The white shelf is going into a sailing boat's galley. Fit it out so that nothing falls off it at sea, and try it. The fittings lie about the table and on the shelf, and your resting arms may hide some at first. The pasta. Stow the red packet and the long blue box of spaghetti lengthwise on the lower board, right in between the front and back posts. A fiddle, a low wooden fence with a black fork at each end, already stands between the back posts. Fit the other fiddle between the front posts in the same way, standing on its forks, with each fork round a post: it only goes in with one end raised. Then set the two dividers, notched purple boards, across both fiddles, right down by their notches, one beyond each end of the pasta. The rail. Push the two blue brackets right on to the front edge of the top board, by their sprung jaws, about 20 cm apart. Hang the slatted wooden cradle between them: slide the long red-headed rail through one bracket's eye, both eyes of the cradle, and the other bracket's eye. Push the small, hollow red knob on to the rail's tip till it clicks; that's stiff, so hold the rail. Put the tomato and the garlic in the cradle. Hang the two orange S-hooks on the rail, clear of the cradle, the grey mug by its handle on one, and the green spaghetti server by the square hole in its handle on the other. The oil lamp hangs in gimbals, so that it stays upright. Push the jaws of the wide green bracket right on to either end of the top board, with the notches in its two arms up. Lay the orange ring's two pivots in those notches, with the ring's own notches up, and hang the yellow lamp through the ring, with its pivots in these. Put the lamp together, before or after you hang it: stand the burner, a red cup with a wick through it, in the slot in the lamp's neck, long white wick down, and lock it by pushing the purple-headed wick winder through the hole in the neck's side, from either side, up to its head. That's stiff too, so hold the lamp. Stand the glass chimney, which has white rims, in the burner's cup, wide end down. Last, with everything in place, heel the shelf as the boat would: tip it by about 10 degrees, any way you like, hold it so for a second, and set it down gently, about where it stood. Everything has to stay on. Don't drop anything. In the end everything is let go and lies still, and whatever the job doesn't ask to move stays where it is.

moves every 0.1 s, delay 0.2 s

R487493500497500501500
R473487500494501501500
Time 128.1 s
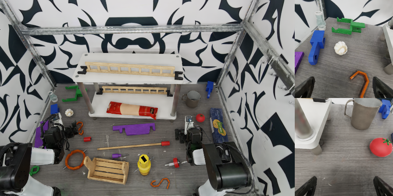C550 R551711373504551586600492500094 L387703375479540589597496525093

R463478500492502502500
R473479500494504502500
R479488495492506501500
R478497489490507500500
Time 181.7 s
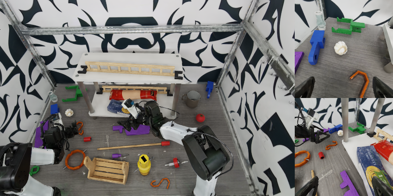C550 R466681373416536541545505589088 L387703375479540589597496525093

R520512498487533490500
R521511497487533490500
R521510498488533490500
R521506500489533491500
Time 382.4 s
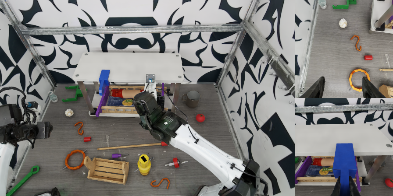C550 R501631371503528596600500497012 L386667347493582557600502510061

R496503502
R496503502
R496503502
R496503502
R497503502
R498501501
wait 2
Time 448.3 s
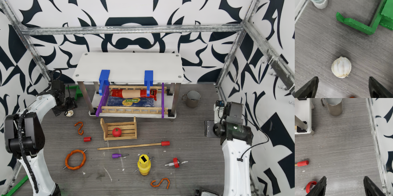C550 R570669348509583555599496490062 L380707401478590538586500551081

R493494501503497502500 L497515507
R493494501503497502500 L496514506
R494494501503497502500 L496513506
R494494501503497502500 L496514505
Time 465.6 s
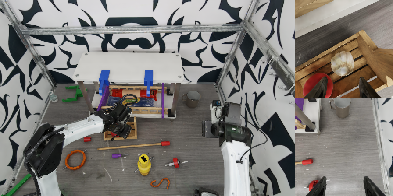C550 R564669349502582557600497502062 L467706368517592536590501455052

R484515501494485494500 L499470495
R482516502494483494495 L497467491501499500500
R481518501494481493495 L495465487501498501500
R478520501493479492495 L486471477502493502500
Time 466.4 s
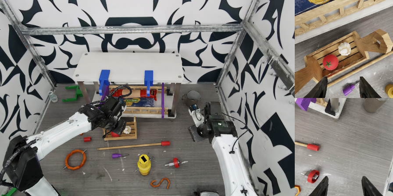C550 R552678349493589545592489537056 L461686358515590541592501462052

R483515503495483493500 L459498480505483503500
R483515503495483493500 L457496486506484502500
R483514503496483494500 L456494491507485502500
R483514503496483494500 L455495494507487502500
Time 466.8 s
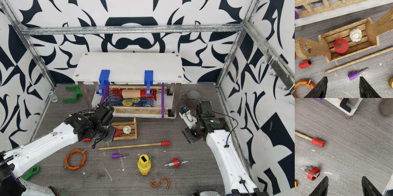C550 R546683349491592538584486552056 L450684350508589545597504475052

R482514504496483494495 L453495497507488502500
R482514504496482494495 L452496499506489502500
R482513504496482494500 L453495501506490502500
R482511505497483494500 L455495502505493503500
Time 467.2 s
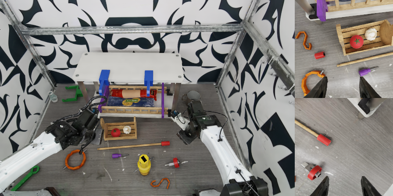C550 R540688349490594531573486567051 L435681347503586551599503489052

R482510506497483494500 L456495501504495503500
R481508507498483494500 L457495501503497502500
R481508507498482494500 L460495501502498501500
R481508506498482494500 L462496501502500501500
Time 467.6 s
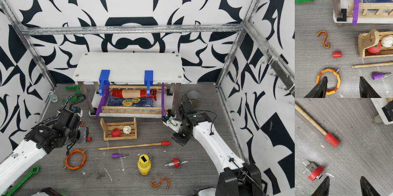C550 R534693349490597524560487578051 L419677348497582556600503501052

R482509506497482494500 L464496501501501501500
R482510506497482495495 L465495500500502501500
R482510505496482495495 L465493501500502500500
R481510504496482494500 L466490502501503500500
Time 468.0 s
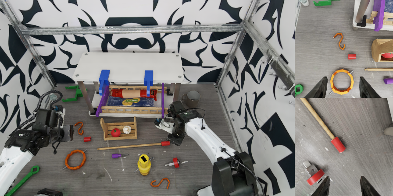C550 R528697350492598519545487588049 L404674347492581558600503509052

R481510504496482494500 L467484503502504499500
R481511502495482494500 L468481503503505500500
R484511501495483494500 L471481503502505500500
R489508500496487495500 L482488505501506500500
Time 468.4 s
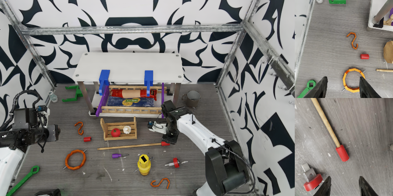C550 R522700352493599514529489595047 L389670345490582557599502515052

R488509499495486494495 L495495506501507500500
R487510499494485494495 L503499507501507500500
R485512498494484493500 L503500507501505500500
R491510496494487494500 L501499508501504500500
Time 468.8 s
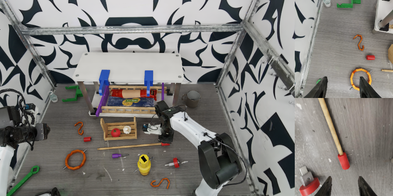C550 R517703353495599510516490598042 L384668345491582557599502513052

R494507495495489495500 L500499508502503500500
R495506497495490495500 L500498508502502500500
R494506497495490495500 L500498508
R494507496494490495500 L499498508
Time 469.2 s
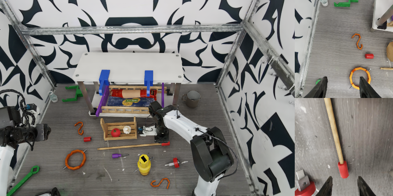C550 R513706353497600508506492600042 L385668345493582557599501511052

R496507494494491495500 L499498508
R496507494494491495500 L500498508
R497507494495492495500 L499498508
R499505494495493496500 L499498508
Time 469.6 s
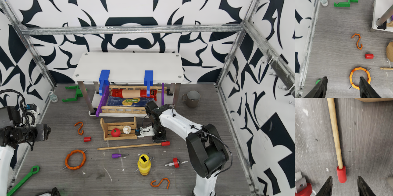C550 R510707354499600506498494600042 L385668345493582557599501511052

R501503494496495496500 L499498508
R502502495496497497500 L499498508
R502502495496497497500 L499498508
R502502494496497497500 L499498508
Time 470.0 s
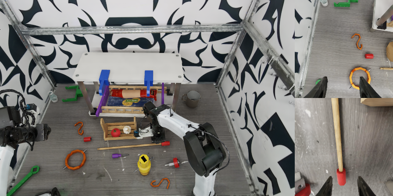C550 R509708354500600505495495600042 L385668345493582557599501511052

R502503494496497497500 L499497507
R502503494496498497500 L499496506
R502503494496498497500 L499497504
R502503494496498497500 L500497503
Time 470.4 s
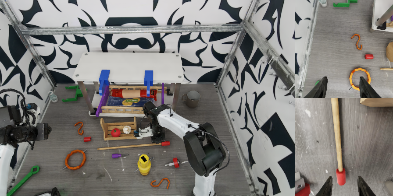C550 R509708354500600505494495600042 L385668346493582557599501510052

R502503494496498497500 L500498502
R502503494496498497500 L500498502
R502502495496498497500 L500498502
R502501496497498498500 L500498502
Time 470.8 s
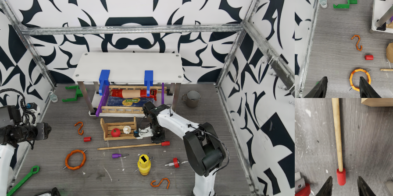C550 R509709353501600504494496600042 L385668346493582557599501510052

R502500498 L500498502
R502500498 L500498502
L500499502
hold
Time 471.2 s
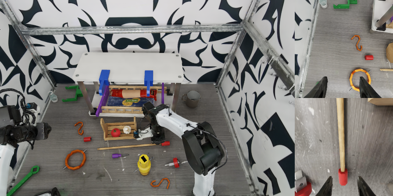C550 R510709353502600502492498600042 L385668346493581558599501510052

hold
hold
hold
hold
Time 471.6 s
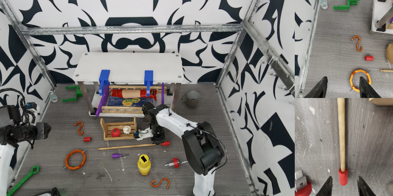C550 R510709353502600502492498600042 L385668347493581558599501510052

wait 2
R499504502501501501500
R498508503502501501500
R499519502
R501528499502500501500
R502527498
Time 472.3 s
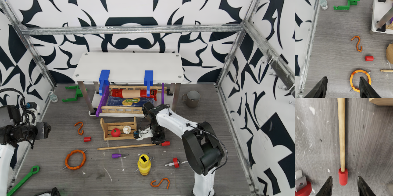C550 R509710353502600503492497600042 L385668347493581558599501510052

R501524500
R499520504
R499517503
R500517501
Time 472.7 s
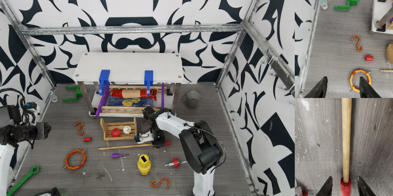C550 R510717352502600502491498600042 L385668347493581558599501510052

R500515501
R500515501
R501514500
R501506499499500500500
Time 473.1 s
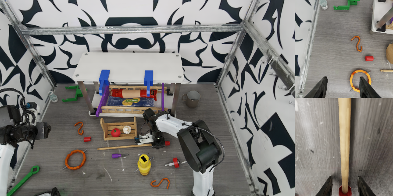C550 R510721352502600503491497600042 L385668347493581558599501510052

R503502497498500498500
R502502497
R502502498
R502502498
R502502499
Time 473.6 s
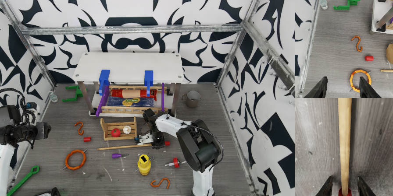C550 R510721352502600502491498600042 L385668347493581558599501510052

R502502499
R502502499
R502502499
R502502499
R502502499
R502502498
R501502498
R501502498
R501502498
R501502498499500500460
R501502498499500500460
R500501500500500500482
R500501501500500500492
